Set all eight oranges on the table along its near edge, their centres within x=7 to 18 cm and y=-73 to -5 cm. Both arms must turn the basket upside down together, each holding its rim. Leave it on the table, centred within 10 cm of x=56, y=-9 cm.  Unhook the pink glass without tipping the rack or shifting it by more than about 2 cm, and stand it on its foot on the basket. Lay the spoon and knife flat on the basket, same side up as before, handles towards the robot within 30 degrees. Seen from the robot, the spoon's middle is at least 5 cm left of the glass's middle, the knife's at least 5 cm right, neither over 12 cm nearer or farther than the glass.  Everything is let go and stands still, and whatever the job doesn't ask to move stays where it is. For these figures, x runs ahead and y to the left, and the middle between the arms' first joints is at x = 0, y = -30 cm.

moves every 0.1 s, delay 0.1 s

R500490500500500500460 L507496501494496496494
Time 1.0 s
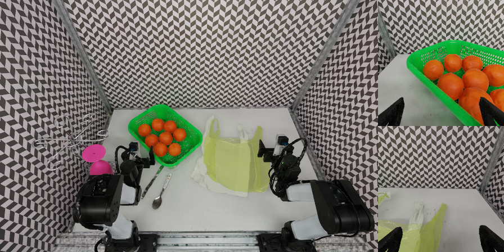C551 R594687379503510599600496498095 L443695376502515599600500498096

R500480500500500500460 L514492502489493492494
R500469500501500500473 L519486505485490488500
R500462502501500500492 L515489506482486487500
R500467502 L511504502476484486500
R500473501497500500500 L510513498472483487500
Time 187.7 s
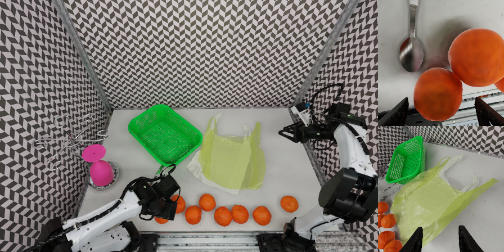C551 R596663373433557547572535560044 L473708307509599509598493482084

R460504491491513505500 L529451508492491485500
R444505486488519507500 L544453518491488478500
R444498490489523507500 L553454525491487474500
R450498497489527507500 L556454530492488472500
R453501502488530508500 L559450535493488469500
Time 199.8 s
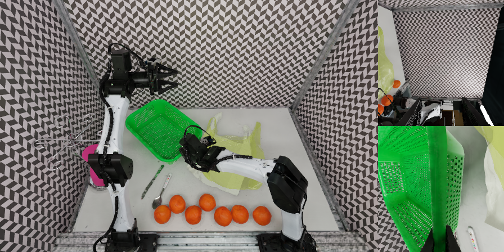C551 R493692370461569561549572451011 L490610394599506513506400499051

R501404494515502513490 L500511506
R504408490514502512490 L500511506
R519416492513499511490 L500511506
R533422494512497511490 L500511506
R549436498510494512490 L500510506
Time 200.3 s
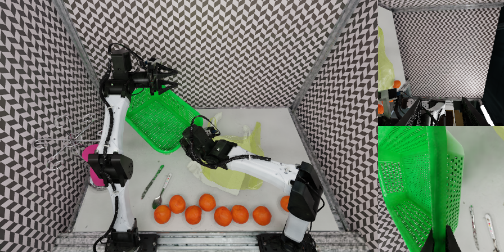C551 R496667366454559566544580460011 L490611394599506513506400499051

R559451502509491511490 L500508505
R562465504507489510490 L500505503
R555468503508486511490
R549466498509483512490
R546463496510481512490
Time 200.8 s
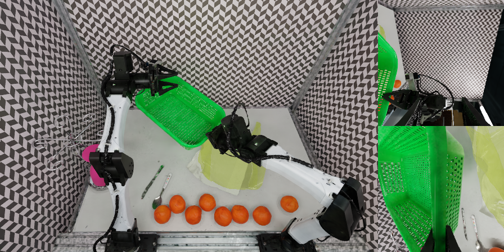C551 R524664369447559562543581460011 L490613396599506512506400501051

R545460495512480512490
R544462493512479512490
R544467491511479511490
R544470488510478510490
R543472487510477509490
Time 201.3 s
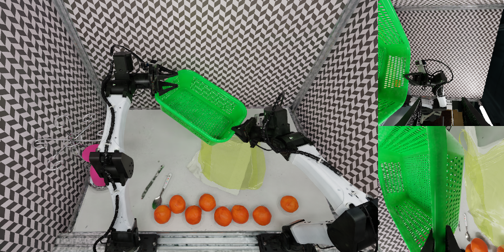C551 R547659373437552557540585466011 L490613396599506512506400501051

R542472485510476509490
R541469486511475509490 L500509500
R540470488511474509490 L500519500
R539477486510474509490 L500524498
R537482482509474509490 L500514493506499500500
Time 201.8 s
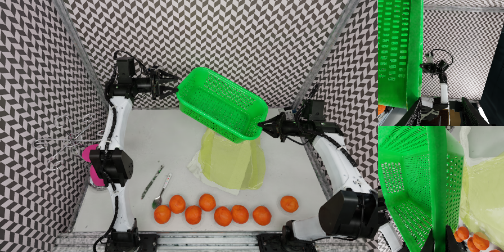C551 R576656376427549547542587474011 L490625398599507511506401509051

R518486477507478509490 L500505490510499500500
R501490474506484507490 L499502490512499500500
R489492473505489506490 L499503492511499500500
R487492479505492506490 L499507493510499500500
R489491485505494507490 L500510494508499500500
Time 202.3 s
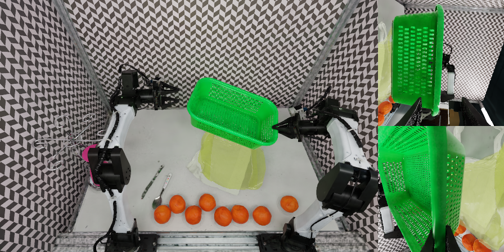C551 R586659373422551536548586483011 L490635397599506511506400508051

R489488487504496507490 L499510494508499500500
R488485489503497508490 L499498495509499500500
R489484490502498508490 L499487495509499500500
R489484490502498509490 L499479495509499500500
R489484490502498509490 L499480494507499500500
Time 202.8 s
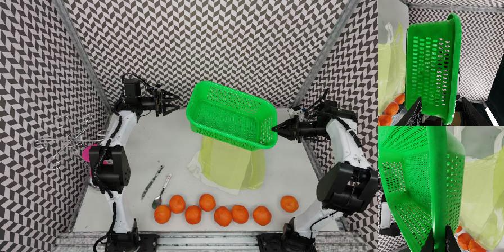C551 R585660372421551535549586487011 L490643397599506511505400507051

R489484490502498509490 L499481494506499500500
R489484490502498509490 L499482493505499500500
R489484490501499509490 L500482493505499500500
R489484491501499509490 L500483493504499500500
R489484491501499509490 L499483494504499500500
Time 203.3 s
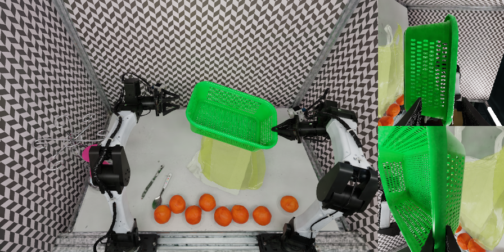C551 R585660372421551535550586487011 L490643397599506511505400504051

R489484491501499509490 L499483494503499500500
R489484491501499509490 L499484494503499500500
R489484491501499509490 L499483494503499500500
R489484491501499509490 L499484494503499500500
R490483493502499508490 L499484494503499500500
R492485495502499507490 L499483494503499500500
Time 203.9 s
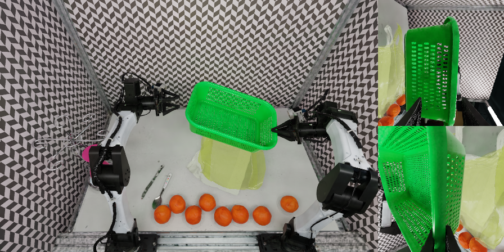C551 R585660371420550535548587487011 L490642397599506511505400504051

R494489497501499506490 L499483494503499500500
R495491498501499506490 L500484494503499500500
R495491499502499506490 L499484494503499500500
R495491500502499506490 L499484494503499500500
R495491500502499505490 L499484494503499500500
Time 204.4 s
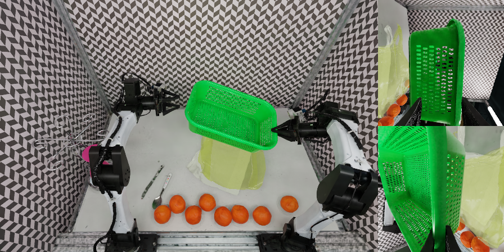C551 R584659370420549534547587487011 L490642397599506511505400503051

R495491500502499505490 L499484494503499500500
R495491500502499505490 L499484494503499500500
R496491500502500505490 L500485494503499500500
R496491500502500505490 L500490496
R496491500502500505490 L500496500
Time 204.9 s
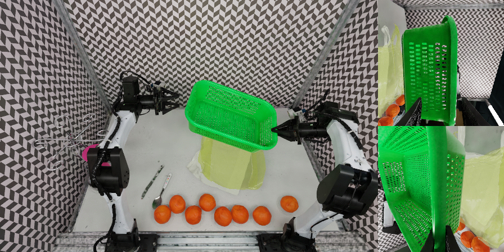C551 R584659370420549534547587486011 L490638395599505511505400500051

R495491499502499505490 L500502502
R495491499502499505490 L500503503
R496492499502499505490 L500503503
R497493500502499504490 L500503503
R497493500502499503490 L500504503
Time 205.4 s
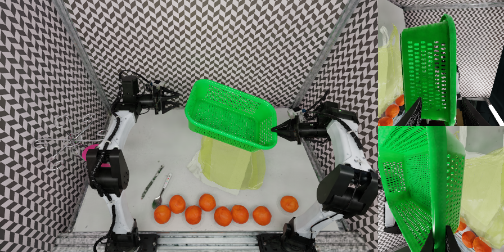C551 R584658370419547534546588487011 L490637395599505511505400500051

R496493500502499503490 L500503503
R497494500502499503490 L500503503
R497494500502500503490 L500504503
R497494500502500503490 L500504503
R497494500502500503490 L500503503
R497493500502499503490 L500503503
R498493500502499503490 L500504503
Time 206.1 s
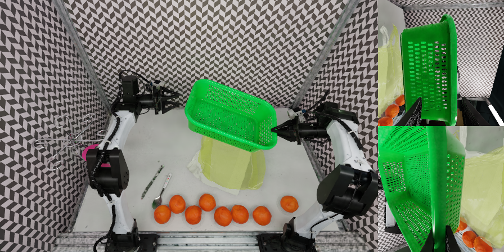C551 R583658370419547534545588486011 L490637395599505511505400500051

R498493500502499503490 L500503503
R498493501502499503490 L500503503
R497493501503499503490 L505498502499502501500
R497493501503499503490 L511492501498506501500
R497493501503499503490 L517487500499509500500
R497493501503499503490 L520493500497511500500
R497493501502499503490 L521506500493509500500
R498494501502499502490 L520511502492507500500
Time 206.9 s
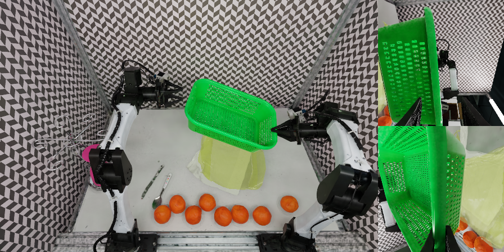C551 R583658370418546534544589487011 L495629394600505504505400494051

R499496501 L514514501492505500500
R500496501 L513511503495503500500
R500496501 L512510504496502500500
R499496501 L513509505496501500500
R499496501 L511511505497501500500
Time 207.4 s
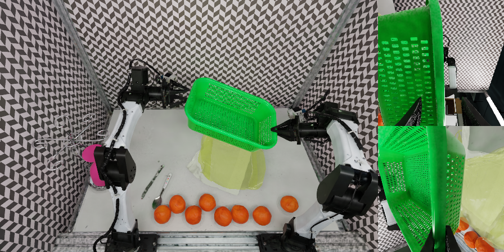C551 R583657370418545534544589487011 L500630393600505499505400498051

R499496501 L510511506497500501500
R500496501 L509509506
R500496501 L511508506
R500496501 L513508506
R500497501 L513509505
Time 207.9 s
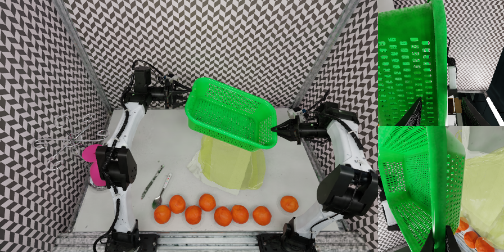C551 R583657370418545535543589487011 L502630393600506500506400499051

R499497501 L511509504
R498497501 L510510503
R498497501 L510510503
R498497501 L510510503
R498497501 L510510502
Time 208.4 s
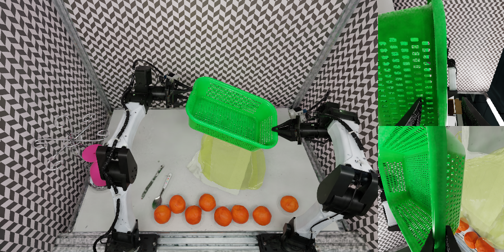C551 R584657370418545535543589486011 L503630394600505500505400499051

R498497501 L509510502
R498497501 L509511502
R498497501 L509511502
R498498500 L509511502
R498499500 L509511502497501500500
R497500500 L509512502497501500500
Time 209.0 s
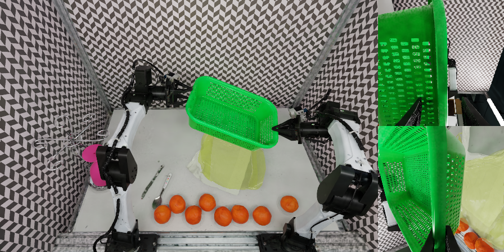C551 R584657370418545536544589487011 L503630394600505500505400498051

R497500500 L509511502497501500500
R497499500 L509506500
R497499500 L509505500
R497499500 L509505499
R497500499 L509505499
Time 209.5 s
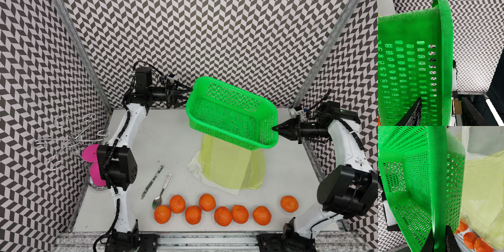C551 R584657370419546536544589488011 L503631395600505500505400500051

R497500499 L509505499
R497500499 L509506499
R497500499 L509505499
R497500499 L509505499
R497500499 L509505499
R497500499 L509505499
R497500500500499501504 L514508498498501501494
R497499500 L519511497498501501494
R498499500 L518510497499501501487
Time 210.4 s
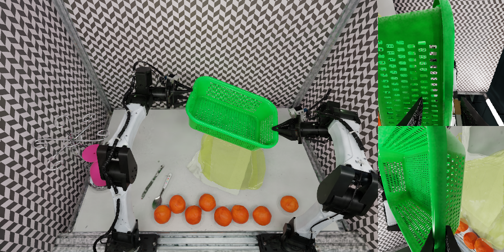C551 R584656370418545536544589488011 L503632395600505501505400500047

R498499499 L518507496499502501487
R498499499 L517504495499503500487
R498499500 L516502494499503500487
R498498502505499499500 L511501493504504500487
R499497505510499496500 L506501492509504500487
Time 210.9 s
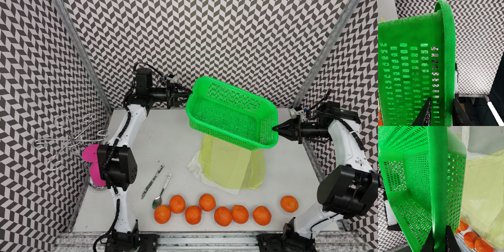C551 R584657370418546536544589487011 L503633396600505503505400499025

R499495507515498494500 L505503490514505500487
R499492507518498493500 L504503488517505500490
R499489508521497491500 L504504487520505500492
R499488509523497490500 L504507487523504499493
R500488511526497488500 L504509489527504499495
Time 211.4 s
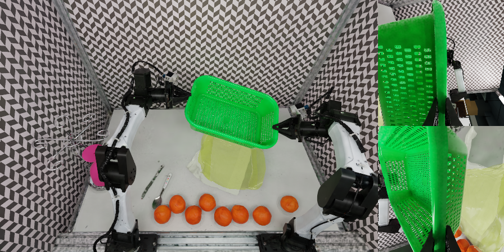C551 R585656372421545541550587502011 L502632394600505503506402482010

R500488512528496487500 L505510492531504499495
R500484514533496485500 L506509494537504498504
R500482516536495483500 L505509494541503498500
R499480517540494482500 L505508494546502498500
R498476519544493481500 L505504496550501498500
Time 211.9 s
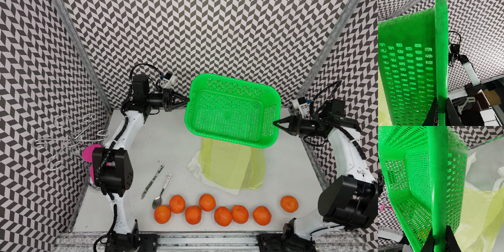C551 R587653377426540553562573531011 L500637390600503501503414449011

R497475519547492480500 L505502497555500497500
R496472520550492479500 L505501497558500497500
R495469519553492478500 L505499498561499497500
R494466518556492478500 L505495499564499497500
R493462516558492477500 L506493501566499496500
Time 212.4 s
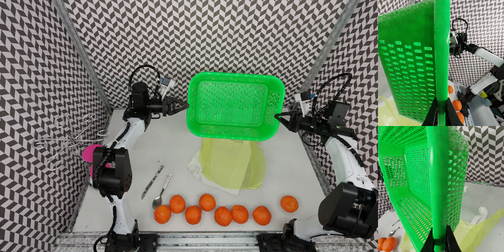C551 R588648383429528565570540559011 L500641389600500501501448415011

R492459514559493476500 L506493502568498496500
R492457511560495476500 L507496506567498496500
R492457508560496476500 L508501509566498496500
R492457505559498477500 L510505512562497496500
R492457503557499478500 L511507514559497496500
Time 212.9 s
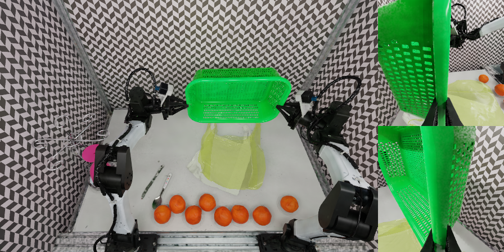C551 R588635389429501570568474569011 L499640390600496500501524403011

R492463500553499479500 L512505515556496496500
R492467497550500480500 L513501516554496496500
R492470495546501482500 L513497516551496495500
R493473494543502483500 L514493515549496495500
R494476494539502485500 L515491514546496495500
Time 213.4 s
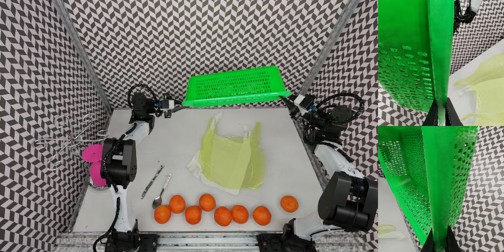C551 R586624388426482564556431546011 L500645395600495499503569428011

R496478495536502486500 L515488512543496494500
R497481496532503487500 L516487511539496494500
R498486498529503489500 L516488509536497494500
R500490500525504491500 L516488508532497495500
R501493502522504492500 L517487507530497495500
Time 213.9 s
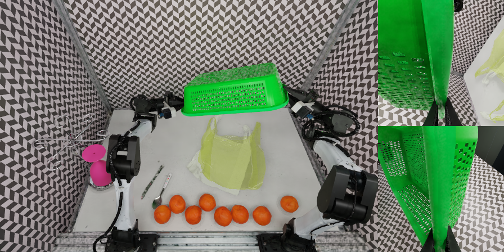C551 R583614384420472553541410515011 L501646399600493499507593464010

R503495504520504494500 L517487506527498495500
R504495505519504494500 L518486505526498495500
R506500508513505497500 L517487503519499495500
R508504510508505500500 L516488500513500496500
R510506512505505502500 L515487498509501497500
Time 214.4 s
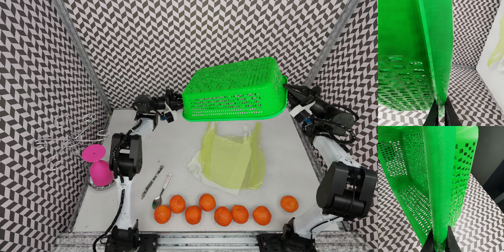C551 R580610381416471546531405495011 L502646402600491500509599488010

R510507513503505503500 L515486497507501497500
R511507514502505504500 L515487497506501497500
R511508515501505504500 L515487497505501497500
R511508515501505504500 L515487497505501497500
R511508515500505504500 L515487497504501497500
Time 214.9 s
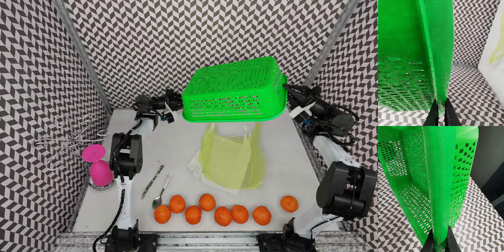C551 R580609380415470544529405492011 L502646403600491500509599491010

R511508515500505504500 L515487497504501497500
R511508515500505504500 L515487497504501497500
R511508515500505504500 L515487497504501497500
R511508515500505505500 L515487497504501497500
R511508515500505504500 L515487496504501497500
R510506513500505504500 L514486496504501497500
R510505511500505504500 L514485495505501497500
R509504511500505504500 L513485494505501497500
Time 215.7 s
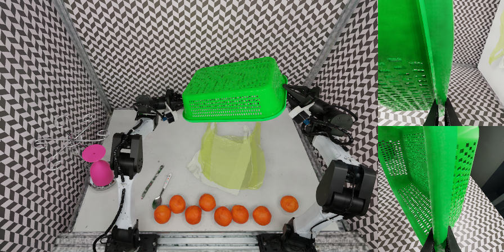C551 R580610381416470545529405492011 L502646403600491500509599491010

R509504511500505504500 L514485494504501497500
R509505511500505504500 L513485494504501497500
R509505511500505504500 L513486494504501497500
R509505511500505504500 L513486494504501497500
R509505511500505504500 L513485494504501497500
R509505511500505504500 L513486494504501497500
R509505511500505504500 L513486494504501497500
R509505511500505504500 L513486494504501497500
R500500500500500500500 L500500500500500500500
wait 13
R501501500500500500540 L501500500500500500490
R501501500500500500540
R503497501499501503522 L500500500
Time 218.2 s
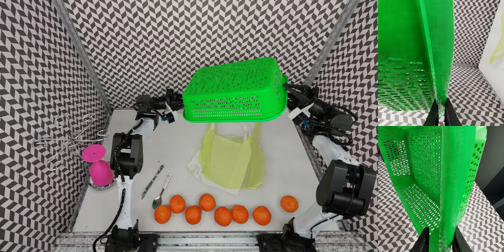C551 R579612381413474543524403490050 L504646402600490499510599492009

R505493501498502506500 L495500503
R513492503497504507500 L495500504
R520492504497506507500 L495500504
R527491505497508508500 L495500504
R532490505497510509500 L494499504
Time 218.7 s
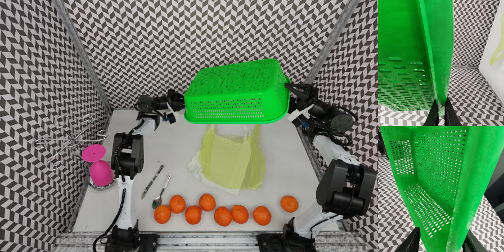C551 R580613380413477543520403489050 L504646402600490498509599492009

R543488506497513510500 L491484495499492497492
R551487506497516511500 L487469487499484494492
R556486505498517511500 L481463478498475493492
R556486504498517512500 L478458477499467493492
R541486503498513512500 L475478483498463496491
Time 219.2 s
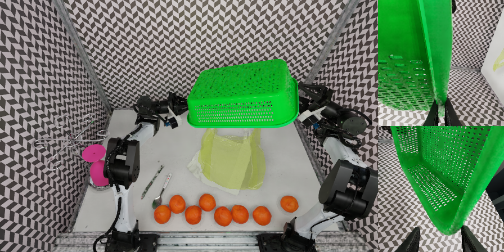C551 R593614381419478554517402486050 L506639391599488504512599494010

R527486503499509512500 L473502491495460500491
R516486504499506512500 L471532501491460504491
R514485504499505512500 L470551506487460507491
R514486504499505512500 L468559509487461510491
R514485504499505513500 L466560509488462511491
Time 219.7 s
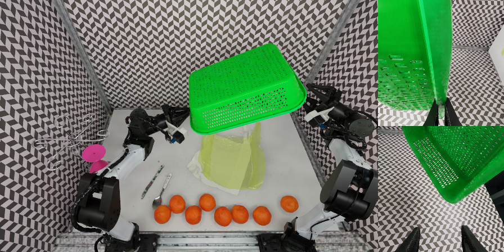C551 R599614381422478558516402485050 L501637378591488540514599497010

R514485503499505513500 L464557509490463513491
R513484503499505512500 L462556508491464513491
R514484503499505512500 L460553509492465513491
R513484503499505512500 L459550509493466512491
R513484503499505513500 L457544510494466511491
